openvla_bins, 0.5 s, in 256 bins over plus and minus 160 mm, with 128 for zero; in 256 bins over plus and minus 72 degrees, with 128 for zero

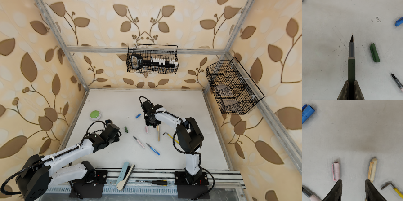R 9 168 929, -3 42 91, 100 -5 6, 37. L -254 239 867, 1 6 100, 98 -21 1, 10. Camera 902, 1 -63 -77

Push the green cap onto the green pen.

19 143 117 142 108 110 104 103 121 120 134 133 116 0
